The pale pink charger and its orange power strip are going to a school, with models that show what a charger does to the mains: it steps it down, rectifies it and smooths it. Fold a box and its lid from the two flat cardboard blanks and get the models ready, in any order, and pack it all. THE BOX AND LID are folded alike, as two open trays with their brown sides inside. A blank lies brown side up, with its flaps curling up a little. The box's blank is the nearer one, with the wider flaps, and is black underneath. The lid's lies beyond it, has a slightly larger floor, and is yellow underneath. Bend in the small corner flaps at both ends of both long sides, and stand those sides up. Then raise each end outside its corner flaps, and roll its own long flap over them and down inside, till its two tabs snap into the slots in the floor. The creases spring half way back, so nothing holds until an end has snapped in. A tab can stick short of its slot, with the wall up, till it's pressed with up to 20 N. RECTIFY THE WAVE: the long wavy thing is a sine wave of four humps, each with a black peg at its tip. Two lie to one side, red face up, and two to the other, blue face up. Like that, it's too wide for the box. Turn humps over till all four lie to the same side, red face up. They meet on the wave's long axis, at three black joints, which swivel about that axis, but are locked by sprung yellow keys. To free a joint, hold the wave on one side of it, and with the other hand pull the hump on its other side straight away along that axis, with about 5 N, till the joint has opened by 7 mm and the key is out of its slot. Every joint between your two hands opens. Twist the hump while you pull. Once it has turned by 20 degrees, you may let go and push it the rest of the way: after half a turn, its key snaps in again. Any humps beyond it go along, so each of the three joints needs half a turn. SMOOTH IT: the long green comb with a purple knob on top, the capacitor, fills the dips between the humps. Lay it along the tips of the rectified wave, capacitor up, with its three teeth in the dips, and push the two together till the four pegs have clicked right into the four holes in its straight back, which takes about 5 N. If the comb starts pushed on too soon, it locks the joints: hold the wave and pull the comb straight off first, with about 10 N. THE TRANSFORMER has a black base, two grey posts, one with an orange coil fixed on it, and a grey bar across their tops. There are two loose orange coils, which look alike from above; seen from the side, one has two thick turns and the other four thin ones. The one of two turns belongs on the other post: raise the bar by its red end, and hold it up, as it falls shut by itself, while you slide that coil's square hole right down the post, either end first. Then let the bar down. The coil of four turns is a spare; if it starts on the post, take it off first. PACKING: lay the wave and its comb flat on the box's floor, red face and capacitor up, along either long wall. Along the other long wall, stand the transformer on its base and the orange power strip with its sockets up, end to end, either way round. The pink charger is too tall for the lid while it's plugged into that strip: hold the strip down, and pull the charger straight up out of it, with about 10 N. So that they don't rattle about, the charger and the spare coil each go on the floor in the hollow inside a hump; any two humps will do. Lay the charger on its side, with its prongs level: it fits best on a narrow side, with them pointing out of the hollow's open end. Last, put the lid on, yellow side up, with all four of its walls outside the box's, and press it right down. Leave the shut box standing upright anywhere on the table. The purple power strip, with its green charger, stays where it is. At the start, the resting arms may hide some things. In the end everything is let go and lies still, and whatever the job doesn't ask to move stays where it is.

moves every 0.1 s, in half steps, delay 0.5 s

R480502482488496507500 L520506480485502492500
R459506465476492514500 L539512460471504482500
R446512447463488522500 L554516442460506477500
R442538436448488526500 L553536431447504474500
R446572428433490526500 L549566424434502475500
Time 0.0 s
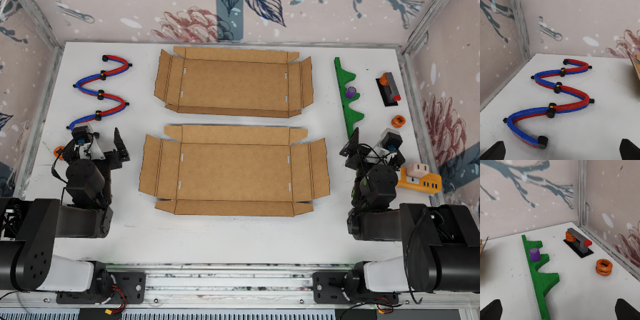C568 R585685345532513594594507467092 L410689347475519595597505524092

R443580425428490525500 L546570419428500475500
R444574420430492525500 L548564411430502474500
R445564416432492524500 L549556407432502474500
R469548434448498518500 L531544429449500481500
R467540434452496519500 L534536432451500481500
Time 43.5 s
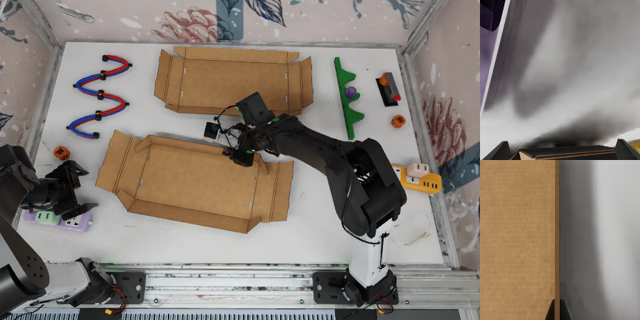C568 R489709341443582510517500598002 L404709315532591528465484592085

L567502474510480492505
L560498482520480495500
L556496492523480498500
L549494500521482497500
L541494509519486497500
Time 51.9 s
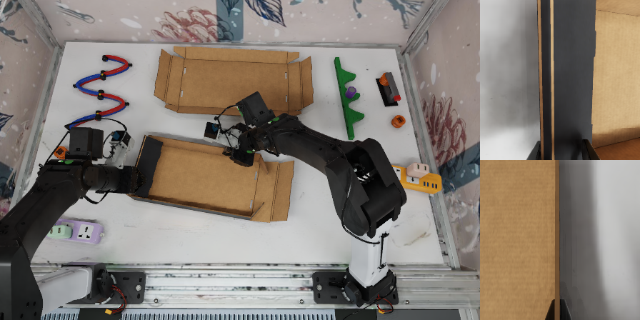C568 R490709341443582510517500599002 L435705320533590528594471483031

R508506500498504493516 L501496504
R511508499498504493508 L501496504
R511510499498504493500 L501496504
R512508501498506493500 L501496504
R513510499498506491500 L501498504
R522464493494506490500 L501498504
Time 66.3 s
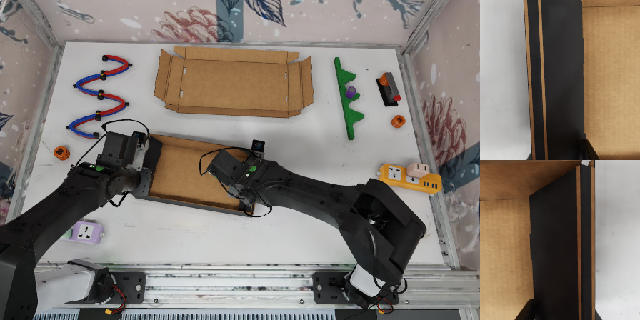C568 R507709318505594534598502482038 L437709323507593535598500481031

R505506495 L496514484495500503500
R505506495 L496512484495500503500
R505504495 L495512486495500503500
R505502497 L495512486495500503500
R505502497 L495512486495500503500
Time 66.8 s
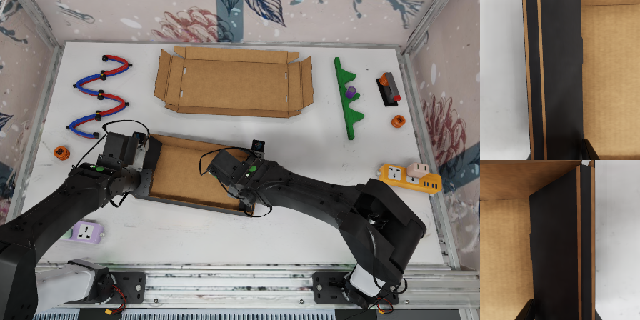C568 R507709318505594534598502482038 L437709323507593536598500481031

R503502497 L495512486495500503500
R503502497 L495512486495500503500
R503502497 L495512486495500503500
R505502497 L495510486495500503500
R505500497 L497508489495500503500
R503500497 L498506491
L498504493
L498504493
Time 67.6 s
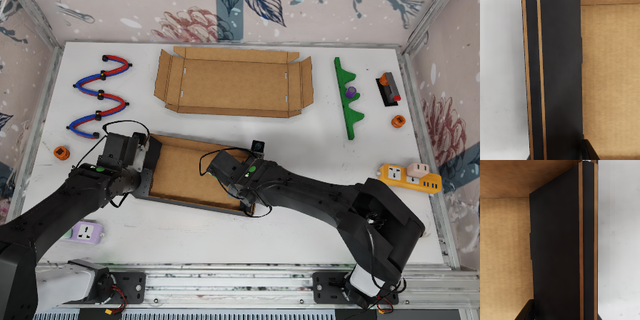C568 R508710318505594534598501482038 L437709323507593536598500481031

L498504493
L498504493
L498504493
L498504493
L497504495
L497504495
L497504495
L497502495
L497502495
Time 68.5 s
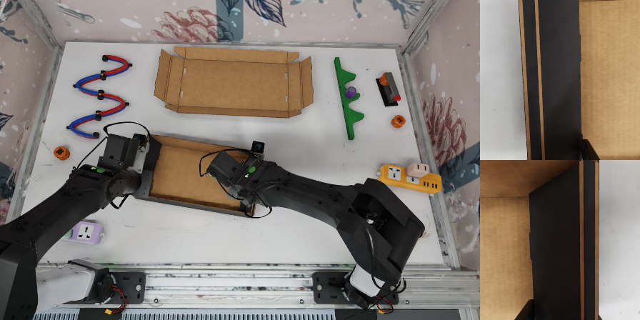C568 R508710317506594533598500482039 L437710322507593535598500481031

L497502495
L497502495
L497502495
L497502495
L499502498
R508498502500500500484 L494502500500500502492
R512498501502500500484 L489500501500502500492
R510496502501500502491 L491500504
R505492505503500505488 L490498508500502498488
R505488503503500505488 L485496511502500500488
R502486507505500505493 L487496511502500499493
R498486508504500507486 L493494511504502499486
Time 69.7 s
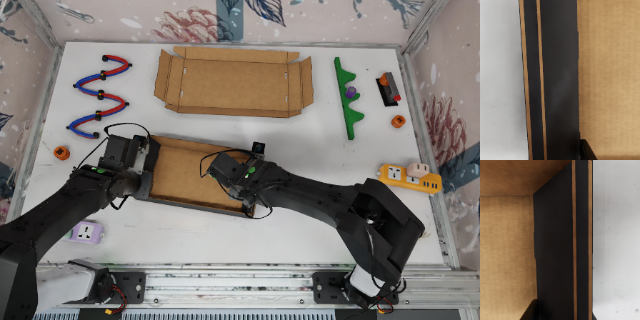C568 R509711316508594532598498482028 L436711321505594534598501481026

R498486510505500505486 L493494511504502501486
R496484509504500507493 L498494510504504501493
R495484513504500507493 L498494510504504501493
R495484511504500507493 L498494510504504501493
R495484511504500507493 L498494510
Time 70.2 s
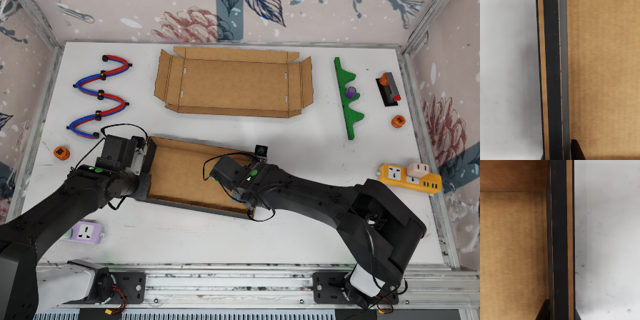C568 R511712315509594532598497483011 L435711321506594532598500482011

R495484511504500507493 L498494510
R495484511504500507492 L498494510
R495484511504500507492 L498494510
R495484511505500505493 L498494510
R495488511505500505493 L498494510
R496492509 L500494508
R498494508 L500496508
R498494508 L500496506
R498494508 L500496506
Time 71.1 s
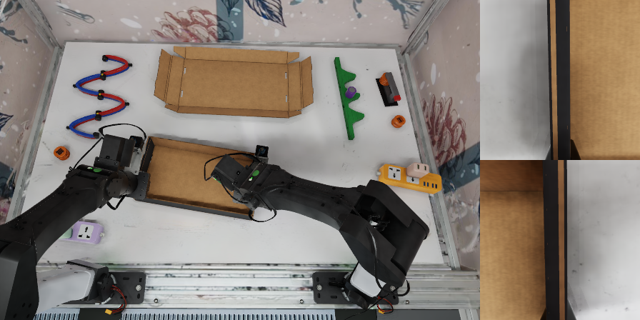C568 R511711315508595532599498483008 L434711321506594532598500483008

R498492508 L500496506
R498492508 L500496506
R498492508 L500496506
R498494508 L500496506
R498492508 L500496506
R498494508 L500496506
R498494508 L501496504
R498494508 L501496504
R498494508 L501496504
R499494506 L501496504
R509494488503498503504 L508498475501496502504
R520494470503494503500 L516500446499488504500
R523494467503492503500 L514502438499482504500
R525496459502490500500 L514506423497478503500
R526502453500490500500 L511510416497476505500
R520504462500492500500 L504510429497478505500
R523504458500492500500 L504510427497476505500
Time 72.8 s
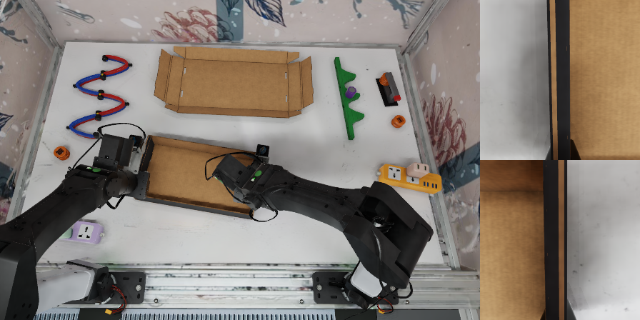C568 R512711315506594533599500483008 L435711321506594534598500482008

R528504454499492498500 L506510421496474507500
R523504458499494498500 L501512432496476507500
R528504456499494498500 L500510428497474505500
R534506449497494495500 L503510422499472506500
R530506456 L497510433499474506500
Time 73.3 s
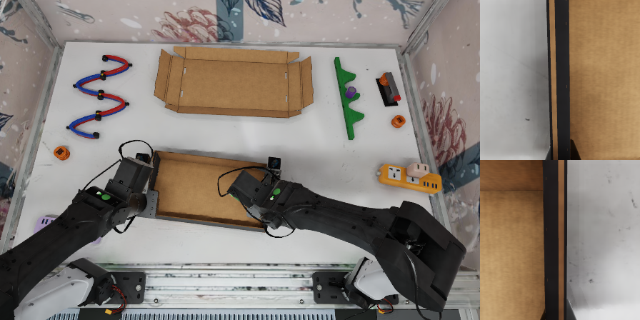C568 R519710306503594534599500489008 L442710309505594535599499487008

R529504458499496498500 L502506436499476506500
R528506462 L502504443499480506500
R531506460499496498500 L507504442499480506500
R523504467 L505504450499484506500
R517502473499498498500 L498502458499486506500
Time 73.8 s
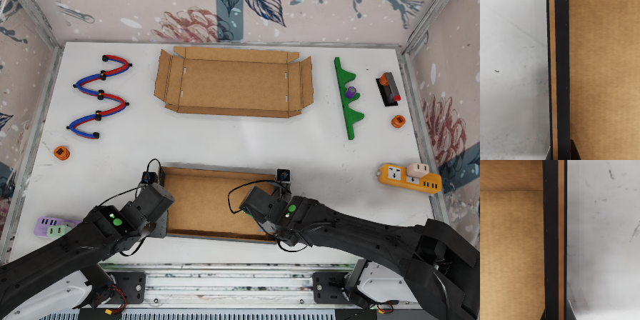C568 R525710298502594534600500494008 L448710296503594535600500492008

R512504478500498498500 L495502464499488506500
R509502482 L495500470499490506500
R508502484 L494500474499492506500
R505502487500500498500 L493500478499494506500
R505502489 L493500478499494504500
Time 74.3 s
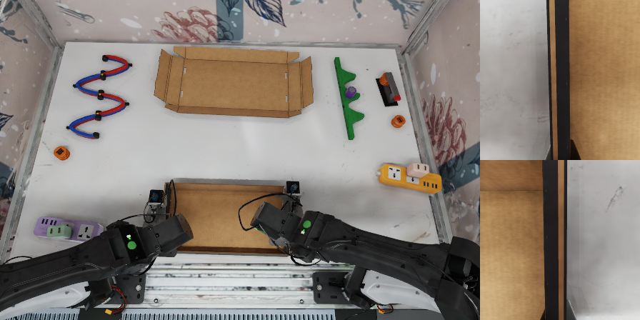C568 R530710291501594534600500498008 L453711286502594535600499496008

R505502489 L495500478499496504500
R505502489502500499500 L497498479
R504502493 L494498482
L493498488
L490498491
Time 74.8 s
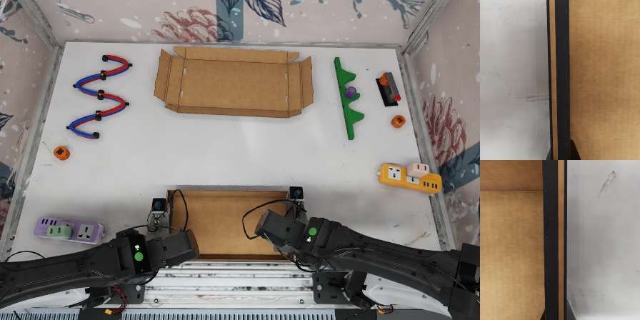C568 R532710288501594533600499500008 L455711282502594535600499498008

L489498493
L489498493
L489498493
L489498493
L490500491
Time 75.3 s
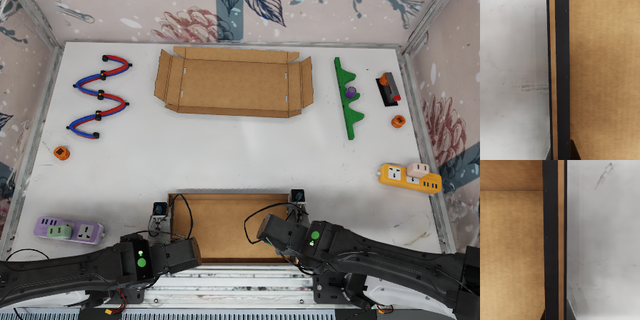C568 R533710287500594533600500501008 L456711280502594534600499499008

L492500492
L492500492
L493500494
L493500494
L493500494
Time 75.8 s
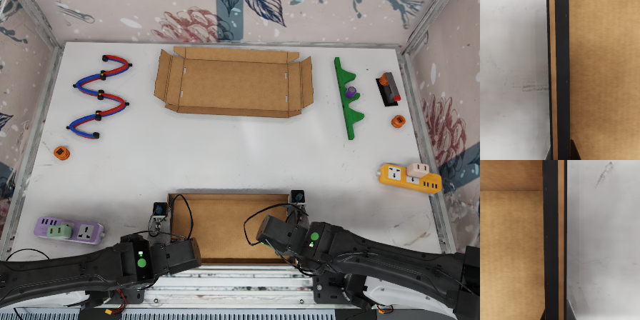C568 R533710287500594533600500500008 L456711280501594535600499498008

L493500494
L494500492
L494500492
L494500492
L495500495
L495500495
L495500495
L495500495
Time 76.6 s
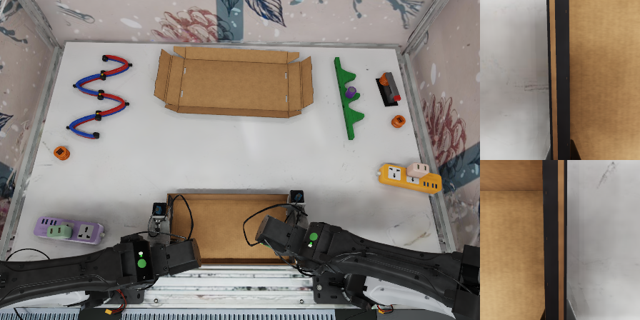C568 R533711287500594534600500500008 L456711280501594535600500499008

L495502495498498501526
L495502495498498501526
L497500497498496500517
R497502495 L500500498499494498500
R495502495 L500500498499494498500
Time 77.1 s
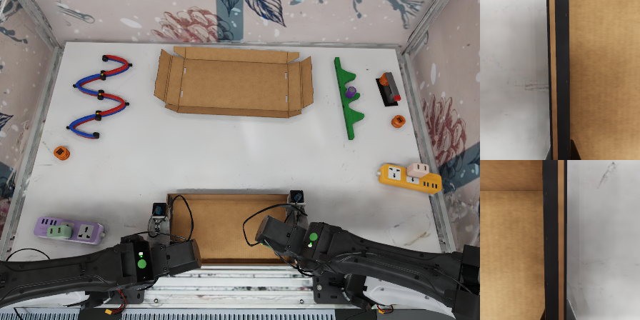C568 R533711287500594534600500500008 L456711280501594535600500499008

R497502495 L502500499499494498500
R497502495 L489454495498494501500
R497500495 L477406494496492507500
R497500495 L484376500498488501500
R497500495 L482374506500486498500
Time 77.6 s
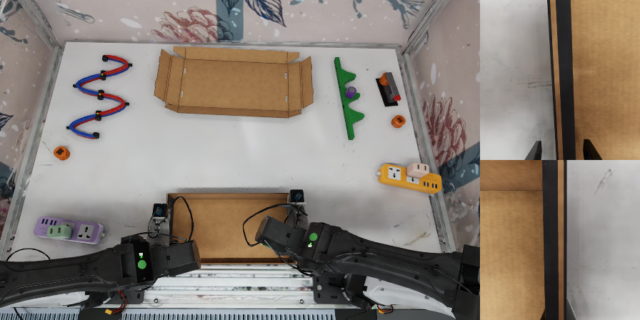C568 R533710287501593536600498501008 L455711279499594535600502496034

R497500495 L462418519498474500506
R497502495 L446450532496464501506
R497502495 L435476545496452499509
R497500495 L438484550497448497506
R497500495 L438488550500448494508
R497500495 L440488551500448492505
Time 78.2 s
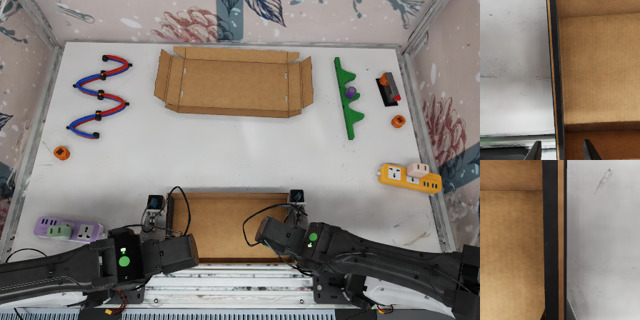C568 R533710287501593536600498500008 L456692279501594534600501496035

R497500495 L437488544502448492506
R497500495 L436488539502448492500
R497502495 L435486535504448493500
R497500495 L432486530504448491500
R497500495 L430486525506448491500
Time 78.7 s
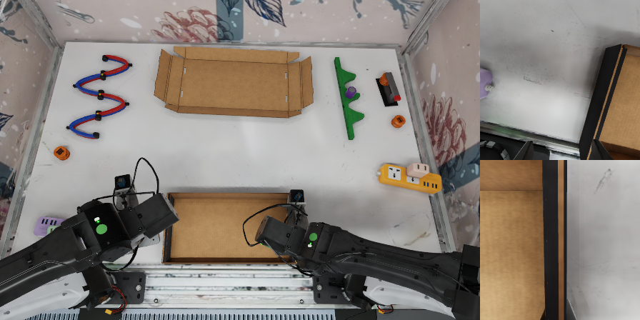C568 R533710287501593536600499500008 L443688288489595528597504525048

R497500495 L427486518506448491500
R497500497 L427486512508448494500
R497500497 L426486508508448494500
R497500497 L425486501508450494500
R497500497 L426486498509448496500
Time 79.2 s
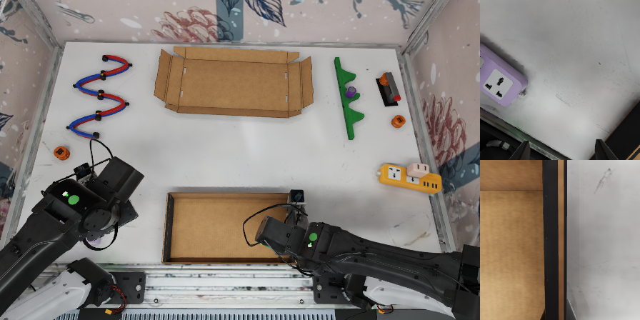C568 R533710287501593536600499500008 L428687293481596520583505556052

R497500497 L428486490511450497500
L431486486511452497500
L450486493511464499500
L456488495510468501500
L459490498510470501500
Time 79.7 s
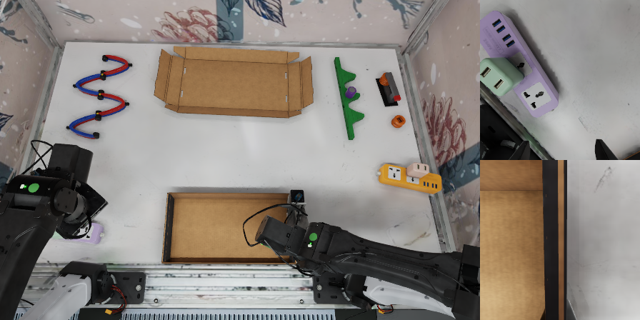C568 R533710287501594535600499500008 L412686293478597511559504580052

L453492496508466500500
L459492500510470502500
L469492507510478502500
L475498508509482504500
L477502509509482504500
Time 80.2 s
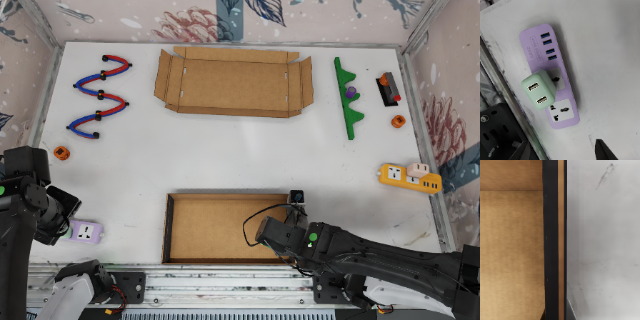C568 R533711287501594534600499500008 L401685289478597506539503592052

L478506507509482504500
L476510504509480504500
L477514502507480504500
L479516503507482504500
L482512506507484504500
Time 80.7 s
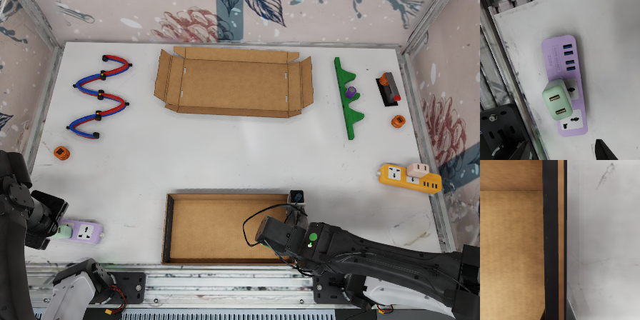C568 R533711287501594534600499500008 L396685286478598503528503596052

L486508507507486504500
L488506507507486504500
L488506507507486504500
L488506507507486504500
L488506507507486504500
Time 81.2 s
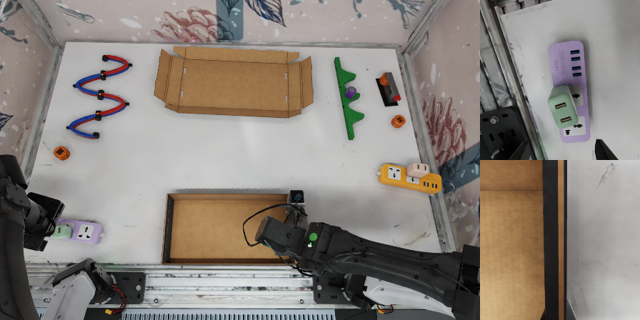C568 R533711287501594534600499500008 L394686285478598502524504597052

L488506507507486504500
L488506507507486504500
L488504505507488504500
L491502504505490503500
L495500503503494503500
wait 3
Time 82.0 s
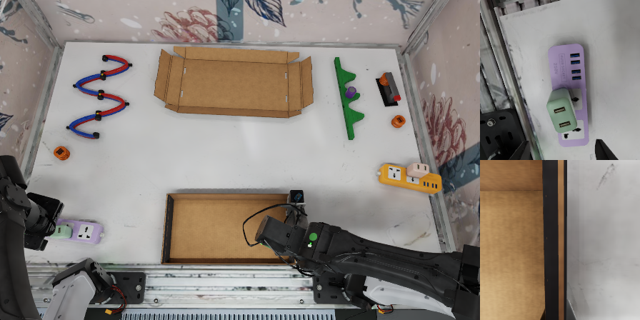C568 R533710287501594534600499500008 L393687286477597503521502598052

L489520510500496498520
L480542520503492495520
L479558519501492494516
L482562520503494495506
L489556520506498500500
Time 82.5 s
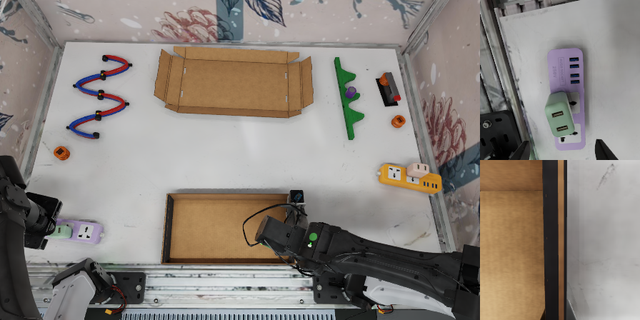C568 R533710287501594534600499500008 L392687286477597504518501598052

L491550520510500502500
L494532517508502502500
L494530515506502501500
L495528513
L498532508
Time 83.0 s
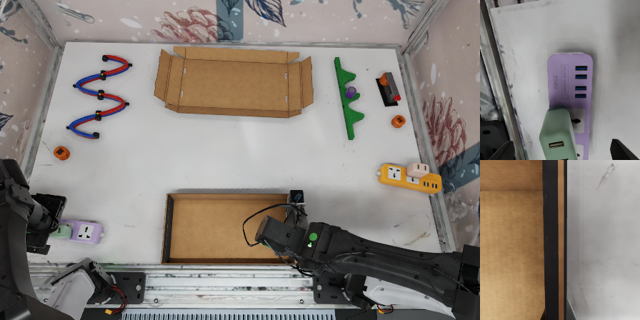C568 R533710287501594534600499500008 L390697287480598500513503599077

L500524508
L498518508
L498516508
L501518504
L501518502500500498500
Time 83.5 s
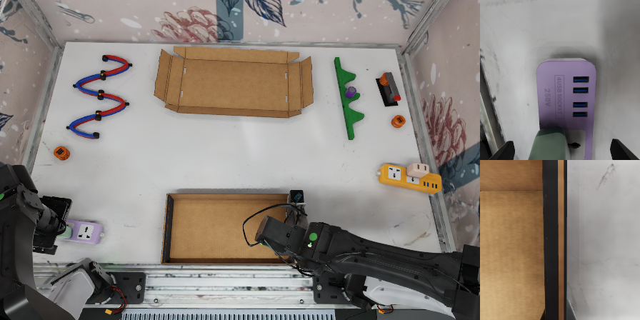C568 R532710287501594534600499500008 L390704288479598502513501599077

L501518502
L501516502
L501512502
L501506502
L501504504
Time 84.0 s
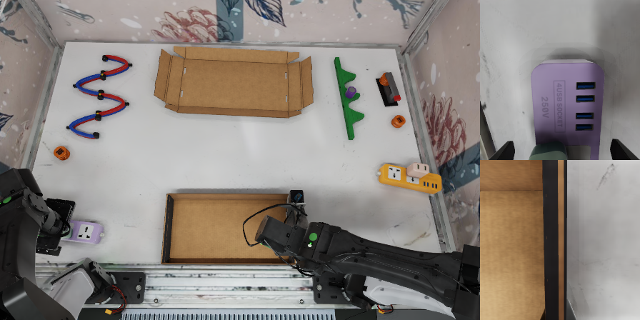C568 R532710287501594534600499500008 L390708288479598502513500599077

hold
hold
hold
hold
hold
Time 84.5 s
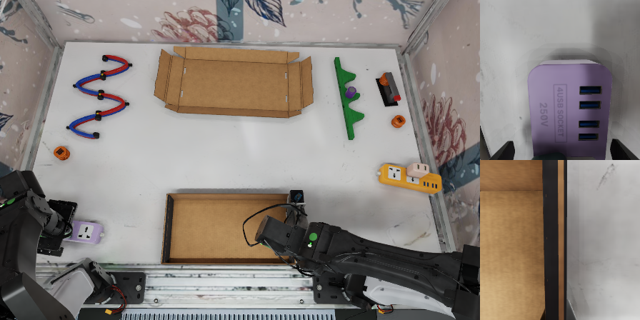C568 R532710287501594534600499500008 L390711288479598502513500599077

L502500499499502498495
L502500499498502500495
L502500500498502500491
L500500498498500500491
L500498498498500500491
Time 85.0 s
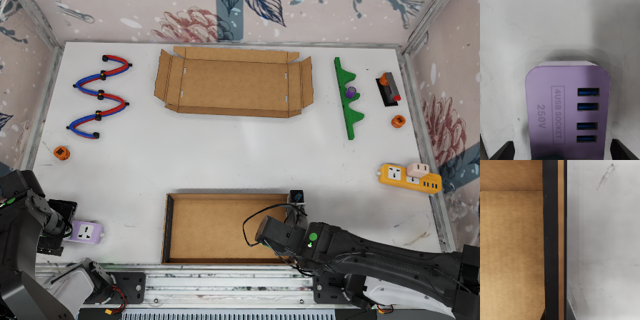C568 R532710287501594534600499500008 L390711288479598503513500599077

L500498500500500500491
L500498500500500500491
L500498500500500500491
L500498500500500500491
L500498498500500502491
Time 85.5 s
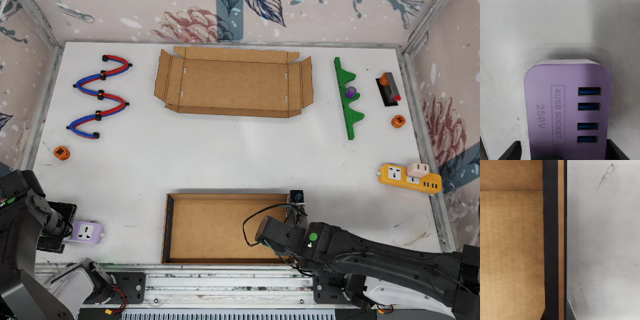C568 R532710287501594534600499500008 L390711288480598502513501599065

L500498498498500501491
L501498496498500501491
L499498496498500501495
L499498496498500501495
L499498496498500501495
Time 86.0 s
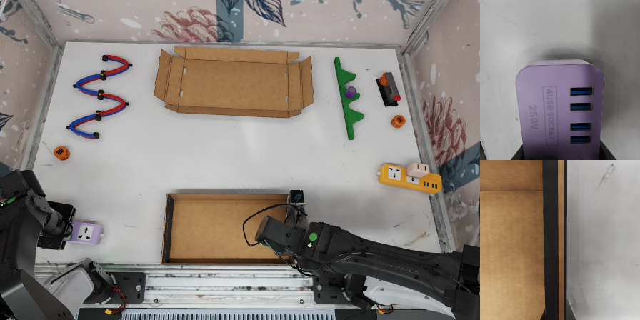C568 R532710287501594534600499500008 L390711288480598503513500599049

L499498496498500501506
L499498496
L499498496
L499498496
L499498496
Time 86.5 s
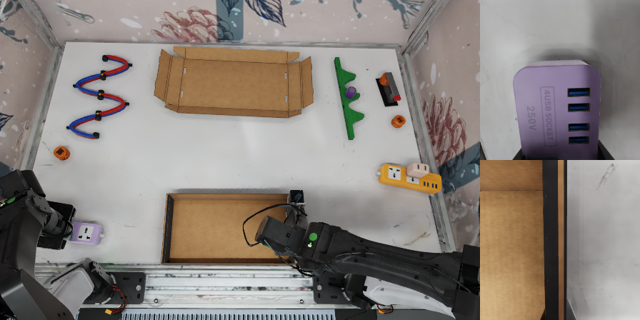C568 R532710287501594534600499500008 L390711288480598503513500599048

L499498496
L499498496
L499498496
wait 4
L499498504
L499498504
L499498504
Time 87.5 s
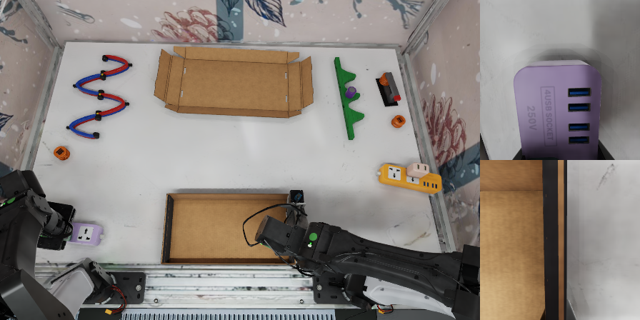C568 R532710287501594534600499500008 L390711288479598502512501599048

L493480511506500501490
L487462517507502504490
L477462533509502504490
L464468551511502507490
L460482558509502504490
L457490561508502502490
L454490565509502504490
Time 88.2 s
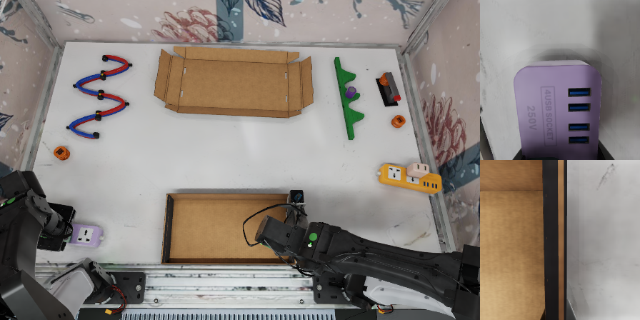C568 R532710287501594534600499500008 L390711287480598500512502599048

L453490562513502505490
L459490554513500505490
L469498542512500503490
L475504535510500502490
L480504530510500502490
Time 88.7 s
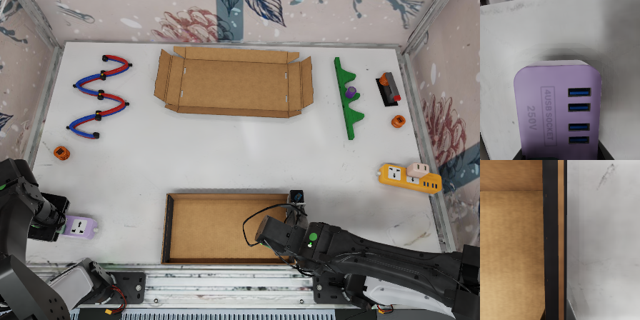C568 R532710287501594534600499500008 L386708293480598500514503599048

L483504525510500502490
L487504519508500502490
L492508516506500500490
L495514511
L496516507504500499490
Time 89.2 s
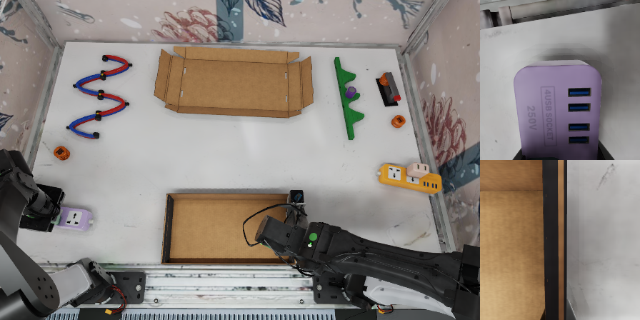C568 R532710287501594534600499500008 L382708297479598500514503599048

L496512507
L496510509
L495506511
L495506511
L495506511
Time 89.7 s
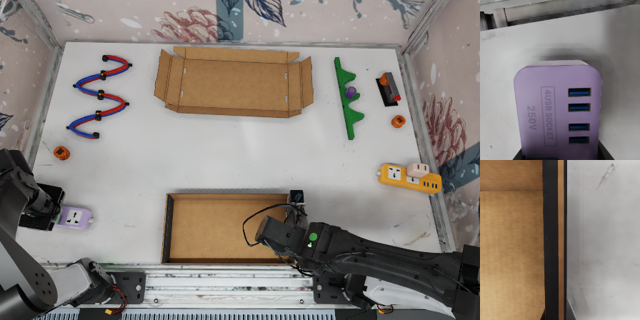C568 R532710287501594534600499500008 L382710298479598500514503599048

L495506511
L495506511
L495506511
L495506511
L496506509
L499504506
L499502504
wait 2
